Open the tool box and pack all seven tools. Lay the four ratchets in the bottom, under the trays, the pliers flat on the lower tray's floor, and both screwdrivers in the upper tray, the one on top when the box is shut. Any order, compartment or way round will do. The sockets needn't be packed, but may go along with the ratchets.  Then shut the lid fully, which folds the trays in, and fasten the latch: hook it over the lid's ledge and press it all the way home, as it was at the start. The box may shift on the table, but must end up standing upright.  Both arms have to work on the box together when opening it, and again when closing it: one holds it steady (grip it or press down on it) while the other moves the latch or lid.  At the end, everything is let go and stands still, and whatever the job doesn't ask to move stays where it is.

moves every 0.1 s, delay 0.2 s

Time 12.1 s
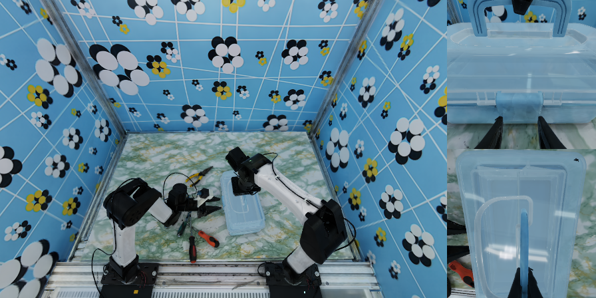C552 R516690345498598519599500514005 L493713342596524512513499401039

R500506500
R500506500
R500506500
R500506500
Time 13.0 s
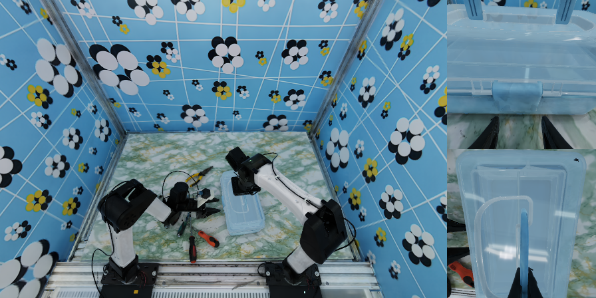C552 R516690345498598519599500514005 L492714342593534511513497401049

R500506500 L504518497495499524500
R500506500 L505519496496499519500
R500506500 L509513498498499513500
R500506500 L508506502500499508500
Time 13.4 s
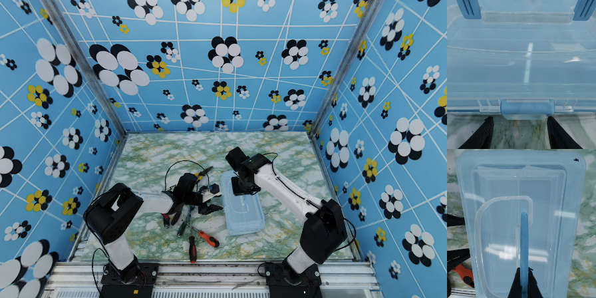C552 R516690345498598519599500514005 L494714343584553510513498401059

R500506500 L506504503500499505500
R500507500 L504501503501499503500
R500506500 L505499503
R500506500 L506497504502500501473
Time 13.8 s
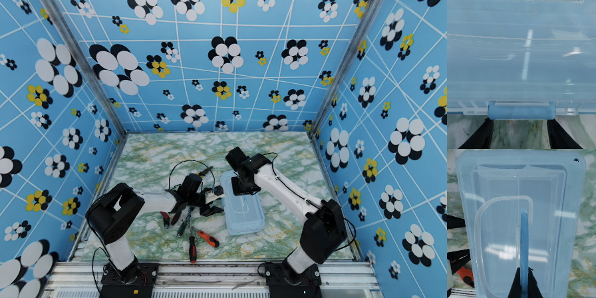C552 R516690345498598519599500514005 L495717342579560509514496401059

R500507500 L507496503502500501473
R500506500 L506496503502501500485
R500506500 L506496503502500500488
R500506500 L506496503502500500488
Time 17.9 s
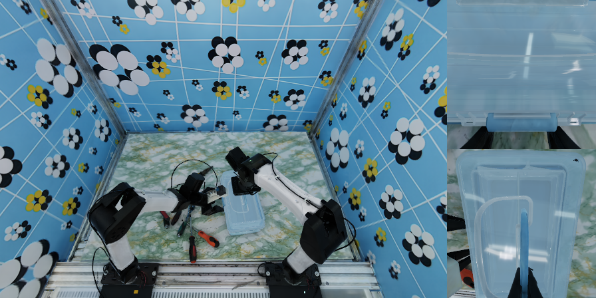C552 R516690345498598520599500513005 L497716343578561509513499401051

R500506499 L499499501500500500489
R500506499 L500499500500500500489
R500506499 L500499500500500500489
R500506499
R500506499
R500506499 L495498499500500499490
R500506499 L490496498500500498490
R500506499 L488494497501500492490
R502506499 L488492497502500486490
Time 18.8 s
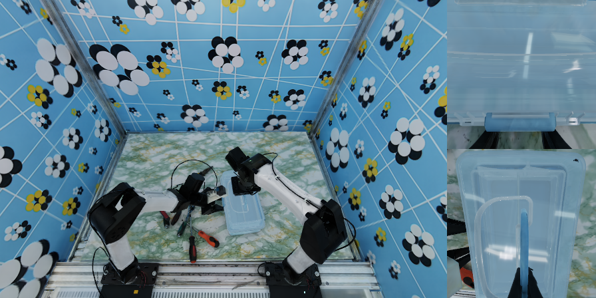C552 R516690345497598520599500513005 L496716343579561509513498401045

R504506499498501497496 L492490498503501479490
R506506500498501496496 L496489499504501476490
R507506499498501496496 L500488500504502473490
R508506499498502496496 L503487500504502472490
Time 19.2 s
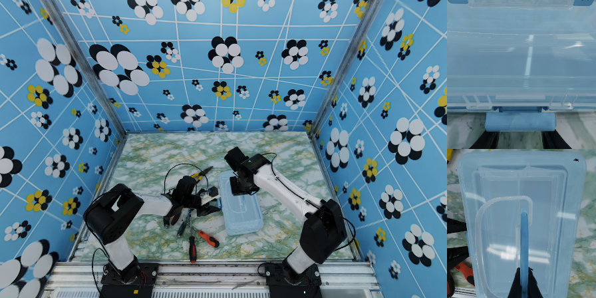C552 R514690345495598520599502515005 L492716342585551512514498401045

R508506499498502496496 L503487500503502479490
R508506499498502496496 L503487501502502486490
R508506499498502496496 L502487500501502492490
R508506499498502496496 L503488501501501493490
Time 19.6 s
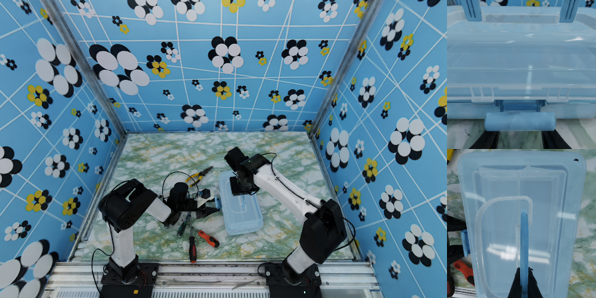C552 R514690345495598520599502515005 L491715342594532513514499401045

R508506500498502496496 L503488501501501494490
R507506499498502496496 L504488501501502494490
R507506499498502496496 L504489501501501495490
R508506499498502496496 L504489501501501496490
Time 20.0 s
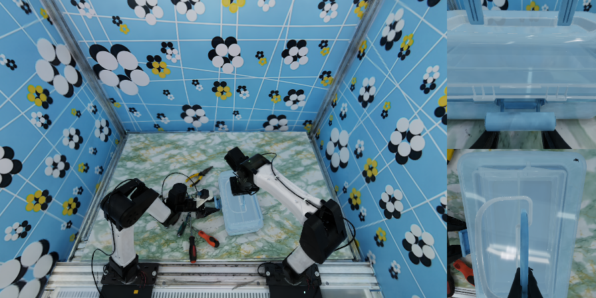C552 R514690345495598520599502515005 L491715342595529513514499401045

R508506500498502496496 L504489501500501496490
R507506499498502496496 L503490501500501496490
R507506499498502496496 L503490502500501497490
R506506499498501496496 L503492502
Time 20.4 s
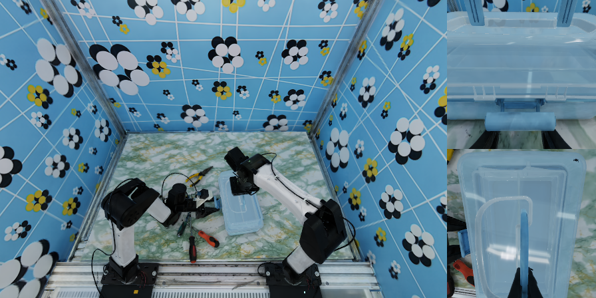C552 R514690345495598520599502515005 L491715342595528513514499401045

R505506498497501497496 L503496501
R504506497497501498496 L503498501
R504506497497501498496 L503500500
R504506497497501498496 L503503500
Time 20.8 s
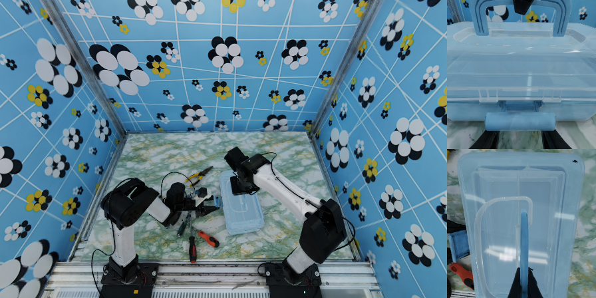C552 R515690346497598521599500514005 L491712342596524513513499401045

R503506497497501498496 L502505500
R503506497497501498496 L502507500499500504490
R504506497497501498496 L501508500499499504490
R504506497497501498496 L501508500499499504490
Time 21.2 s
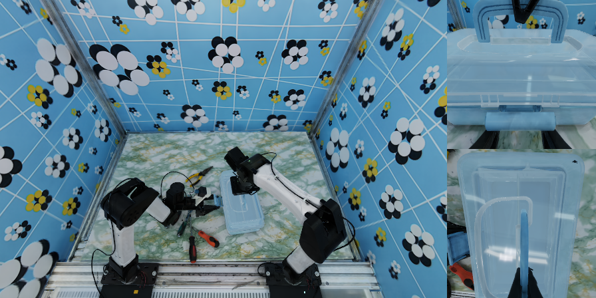C552 R515690346497598521599500514005 L491710343597522512513499401045

R503506496497500498496 L501509500499499504490
R503506496497500498496 L500510500499499504490
R503506496496500498496 L500510499499499504490
R503506496496500498496 L499511499499499504490
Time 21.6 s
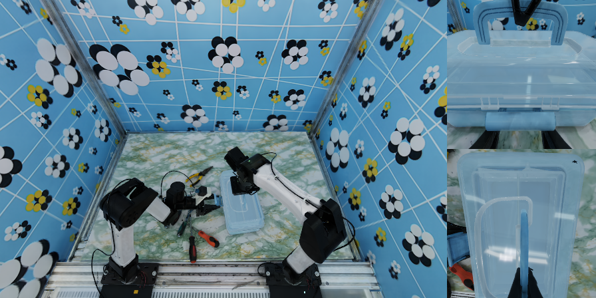C552 R515690346498598521599499514005 L492710343597522512513499401045

R503506496496500498496 L499511499499499504490
R503506496496500498496 L499511499499499504490
R503506496496500498496 L499512499499499504490
R503506496496500498496 L498512499499499504490
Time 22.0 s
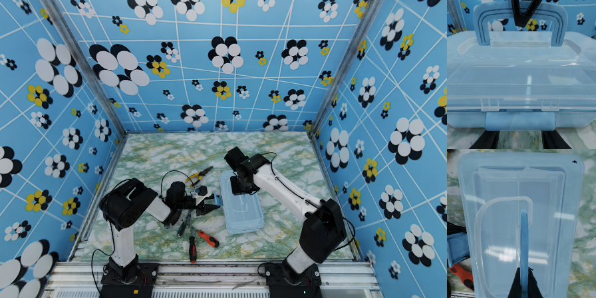C552 R515690346498598521599499514005 L492709343597522512513499401045

R503506496496500498496 L498512499499499504490
R503506496496500498496 L498512499499499504490
R503506496496500498496 L498512499499499504490
R503506496496500498496 L498512499499499504490
R503506496496500498496 L498512499499499504490
R503506496496500498496 L499512499499499504490
R503506496496501498496 L499512499499499504490
R507497500496501498496 L497513500499499504490
R511487504496501498496 L496513500499500504490
R520481505497501499496 L496513500499500504490
R527475503 L495514499499500504490
R535471502 L494514497500500504490
R542469501 L494515496500500503490
R550470501501501496496 L494514495501501503490
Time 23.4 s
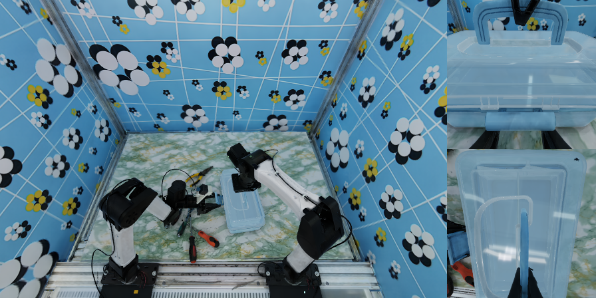C552 R517689348495598517599502514005 L493709344597522512513497401045

R555474502502501494496 L494513495501501503490
R558481502501501499496 L494513495501501503490
R558488502500501505496 L494511495
R552494501499501507496 L495510495
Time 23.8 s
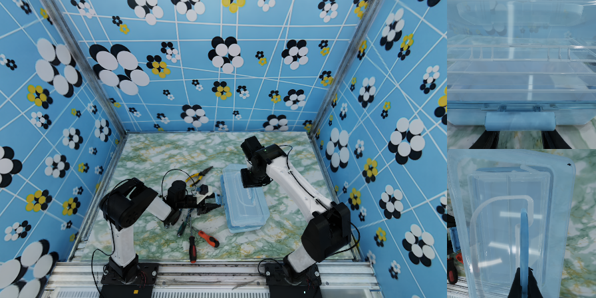C552 R524683349488598516598509515005 L493710344596523513514498401045

R543500501498501508496 L496507495
R535503500498501507496 L497506495
R532505499498501507496 L497505495
R526505499 L498504495
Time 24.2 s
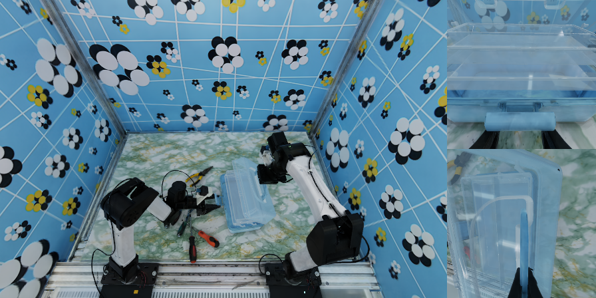C552 R535680351473595515596525514005 L492711344596524513514499401045

R521505498499501497496 L498504495
R517505497499501494496 L498504495
R516505497499502493496 L498503496
R517505498499502493514 L499502497
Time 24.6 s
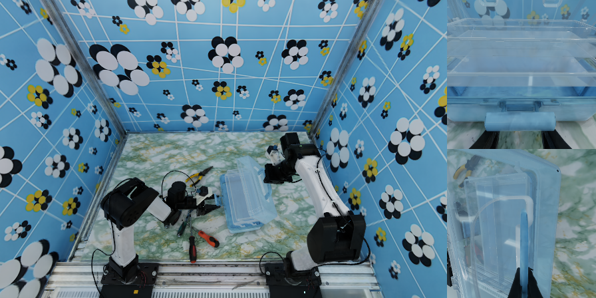C552 R538680351463592514593535514005 L492712344596525513514499401045

R517505498499502493514 L500501497
R517504497499502493512 L501501497
R512500496499501495500
R506498495499500497500
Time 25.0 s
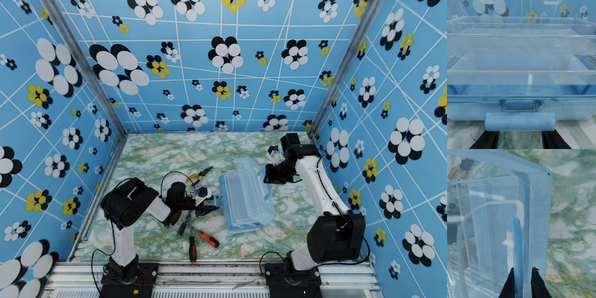C552 R540682352466593514594532513017 L491713343596525512513499401045

R502497494 L501498502
R505482495 L501498502
R508467497 L501498502
R506454497502500500500 L501498502
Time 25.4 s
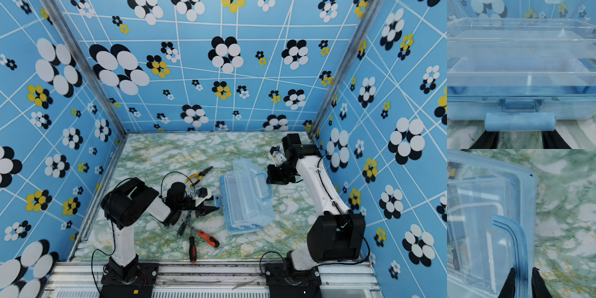C552 R543683351470594514595528512018 L491713343596525512512499401045

R502452493502500499500 L501498502
R479466474505501494500 L501498502
R460476460510502489500 L501498501
R444485450514503487505 L501498502
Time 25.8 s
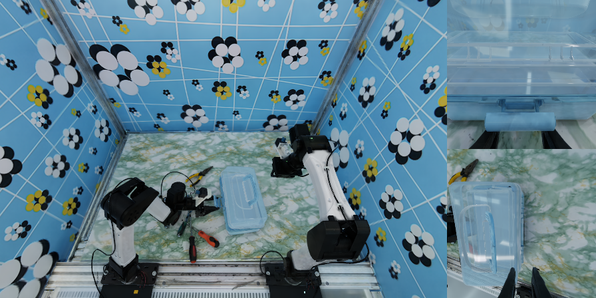C552 R545669352472594519596526513018 L491713343596525512512499401045

R445487455517508488505 L501498502
R451498469517513490512 L501498502
R451507478516515492509 L501498502
R457524484514516494510 L501498501
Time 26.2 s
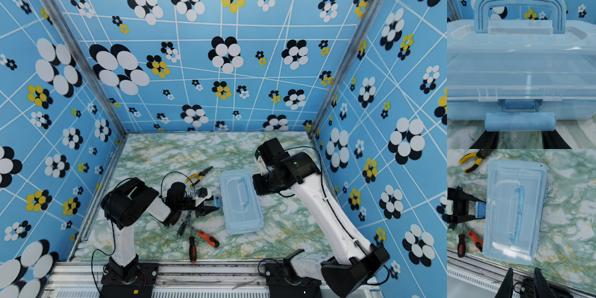C552 R526665333482594528596511526024 L491713343596525511512499401045

R461533488514516497506 L500499501
R474540497511515500500 L500499501
R482539503510513503500 L500499501
R488522509508510506500 L500498501
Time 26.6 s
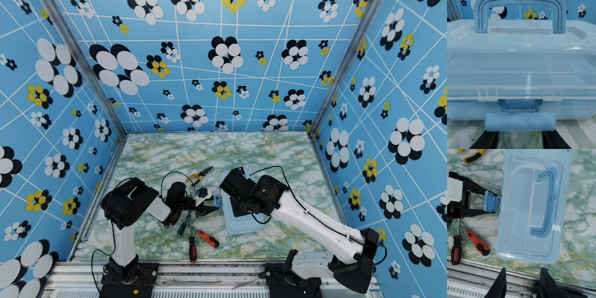C552 R513674322495593537597496524036 L491713343596525511512499401045

R490506510508508507500 L500499501
R489494510507505507500
R491494507506504505500 L500499501
R494495505504503504500 L500499501
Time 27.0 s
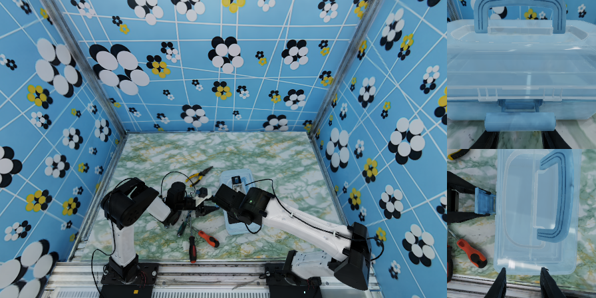C552 R511684322498592540599495516036 L491713343596525511512499401045

R495495504504502503500 L500499501
R496496503503502503500 L500499501
R497497502
R498498501
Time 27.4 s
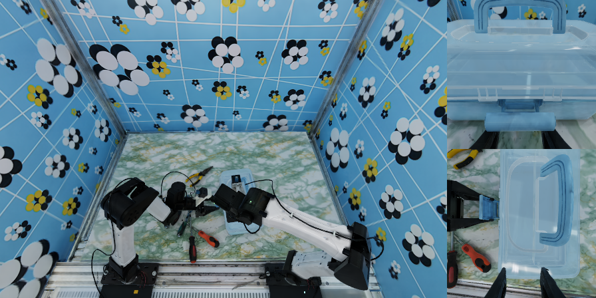C552 R510683324496590543599497514036 L491713343596525511512499401045

hold
hold
hold
hold
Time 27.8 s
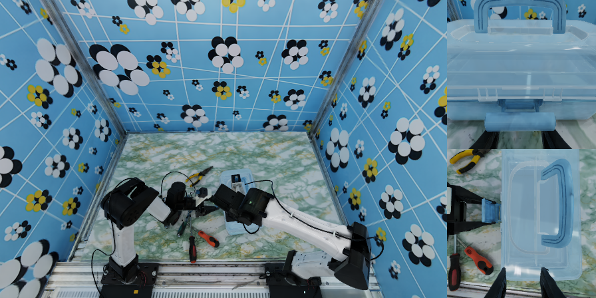C552 R509682324496589544599499513036 L491713343596525511512499401045

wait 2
R498496499488488509500
R496492498476476519500
R505482519475478528500
R508473535479482533500
R514482554486491531500
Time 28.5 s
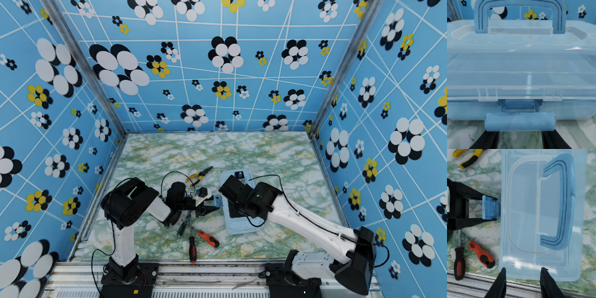C552 R512682327486593534598509516036 L491713343596525511512499401045

R519497565489497527500
R506518543490496519500
R491526523493494514500
R478522502497491511500
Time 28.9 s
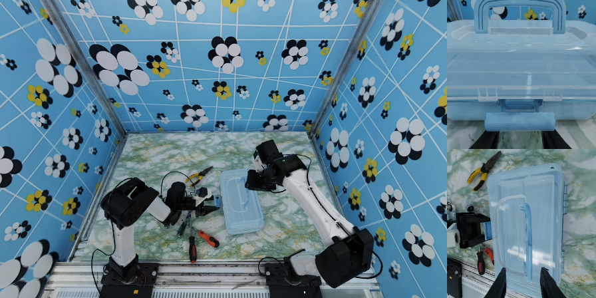C552 R524679346465591521594534506036 L491713343596525511512499401045

R478522494498492508500
R481520492497494506500
R484516493497495505500
R488509496497496506500
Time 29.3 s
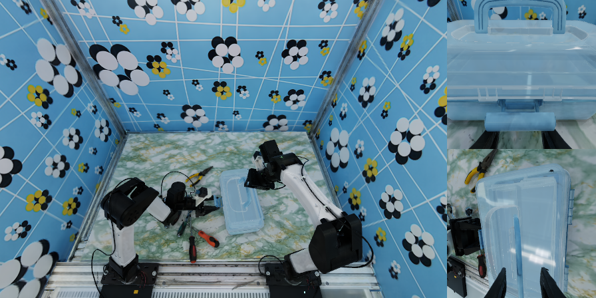C552 R521688348459590515591540508036 L491713343596525511512499401045

R490505497497497505500
R491503498497498505500
R492504497497498505500
R492504497497498505500
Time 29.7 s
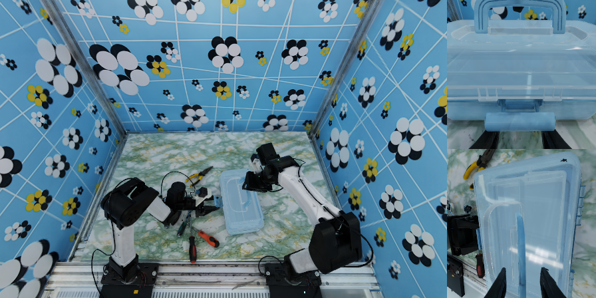C552 R520689348459590515591540510036 L491713343596525511512499401045

R492504497497498505500
R496505491495496503465
R500506485493495500465
R509496487495495498485
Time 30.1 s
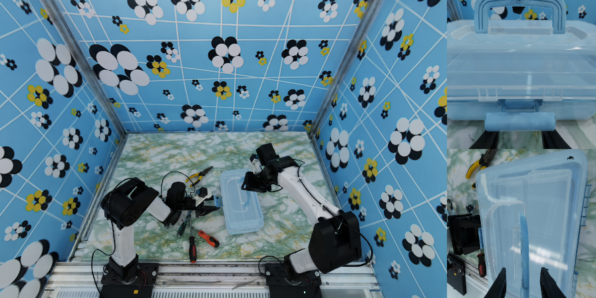C552 R519690348456589513590543510016 L491713343596525511512499401045

R516487489495496498500
R524480492496496497500
R529475494498495497500
R534478494498495496496
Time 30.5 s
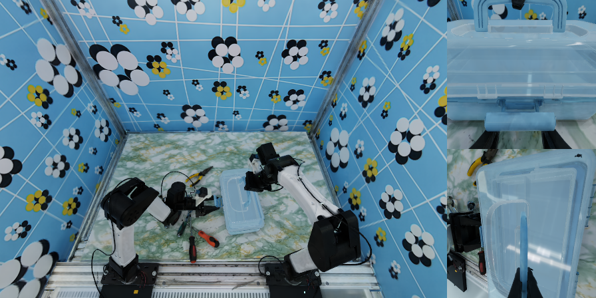C552 R520688348456589512589543512005 L491713343596525512512498401045

R536482496499495496496
R538487498500496495496
R539491500500496495496
R538495501501497494496
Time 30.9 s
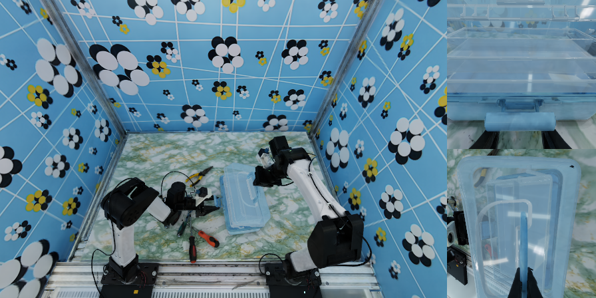C552 R529681349456589512590543512005 L491713343596525512512498401045

R536499503501498494496
R531502502500499494496
R527504502500499494496
R523505502499500495496
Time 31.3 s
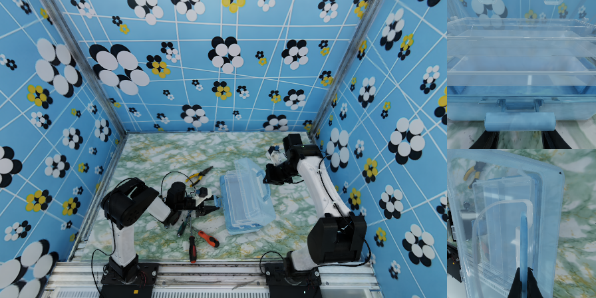C552 R538680350457589513590542512005 L491713343596525512512499401045

R520505502499500495496
R516505501499500495496
R513504501499500495496
R511504500499500495496
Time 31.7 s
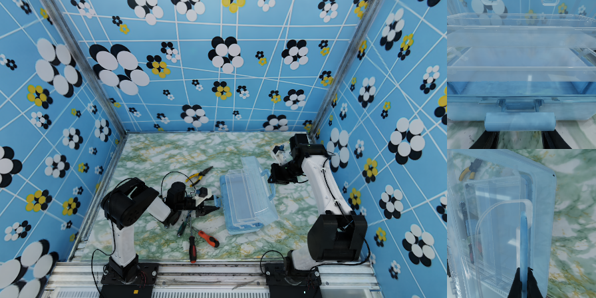C552 R542680351458590514590541512005 L491713343596525512512499401045

R510504500499500495496
R510504500499500495496
R510504500499500495496
R509503500499500496496
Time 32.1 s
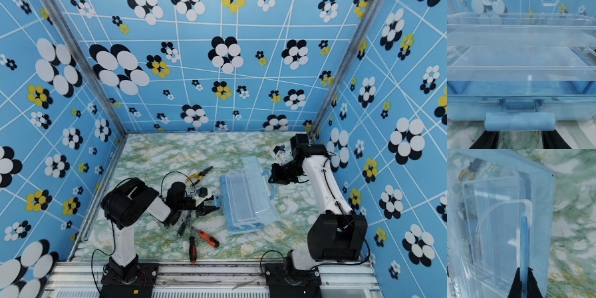C552 R543680351458590514590541512005 L491713343596525512512499401045

R507503500499500497496
R503502499499500499514
R500501499498500500512
R498500498498500501510
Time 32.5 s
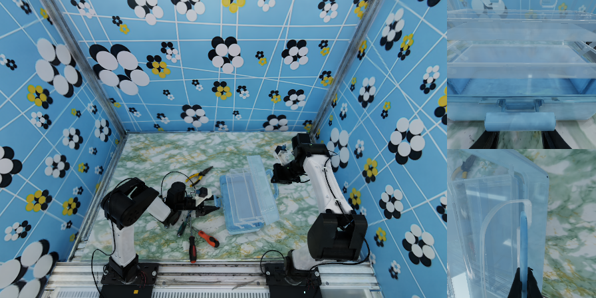C552 R546681351462591514592537512006 L491713343596525512512499401045

R497497498
R496494498
R496494498
R497494499
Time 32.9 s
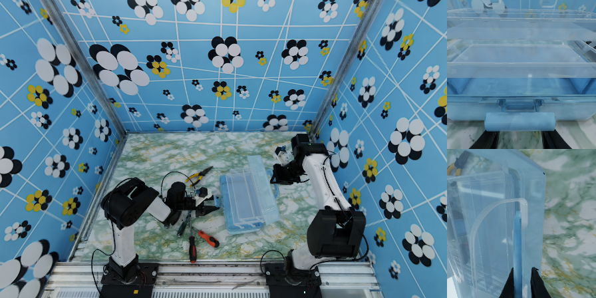C552 R546683351463592511593536511016 L491713343596525512512499401045

R497494500
R498494500
R498495500
R498497499
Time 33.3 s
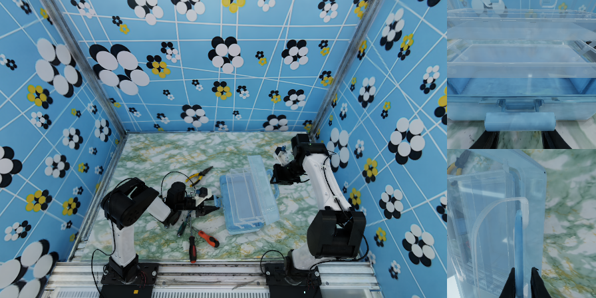C552 R546682351462592511592536511016 L491713343596525512512499401045

hold
hold
hold
hold
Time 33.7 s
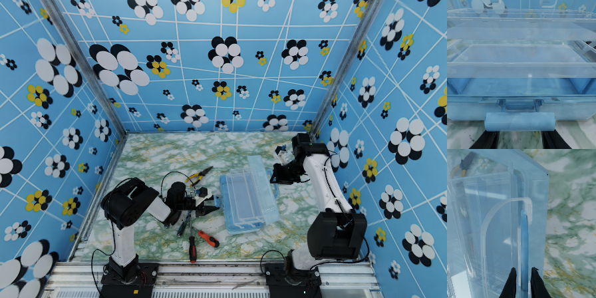C552 R546681351461591512592537512016 L491713343596525512512499401045

R504491493497499500500
R508480485493498500500
R513470491495500500500
R518469498496502499500
R519475508500508494500
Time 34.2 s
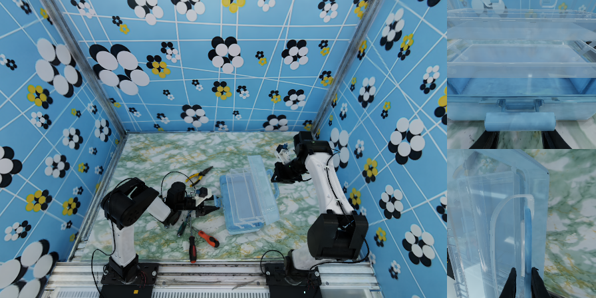C552 R547676350461591512592537511016 L491713343596525512512499401045

R519478514503514489500
R500483499506516483500
R483487483509516479500
R461488470513512480500
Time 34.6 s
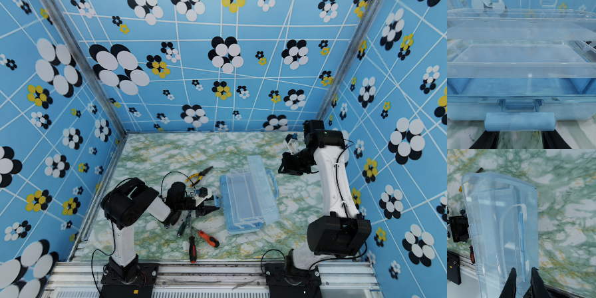C552 R551665353467592520594533505016 L491713343596525512512499401045

R455487469517512482500
R457497476517513485509
R458508483516513487509
R450516487515510491514
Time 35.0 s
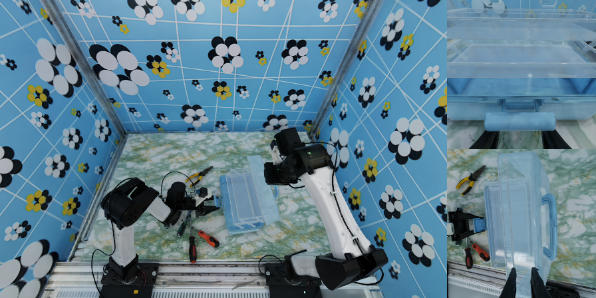C552 R535659339482593532598517508018 L491713343596525512512499401045

R438515489517505496510
R446529491514503498508
R458545494510503497500
R483554499506505494500
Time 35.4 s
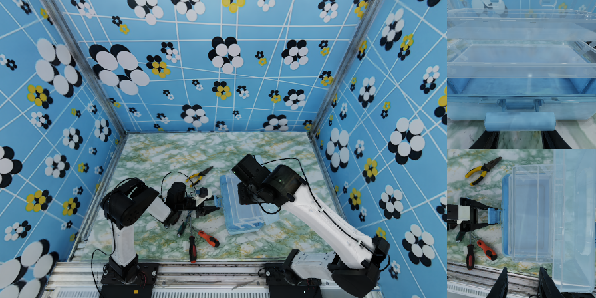C552 R515663327487591540599508515034 L491713343596525512512499401045

R496551502505505492500
R499530506506504495500
R498513510507503498500
R496502512508503500500
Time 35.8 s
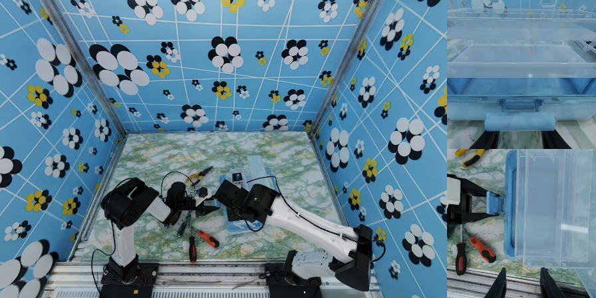C552 R510680321494592538599500516036 L491713343596525512512499401045

R498502511507502499500
R500503510506502498500
R501503509506502498500
R501503508505502498500
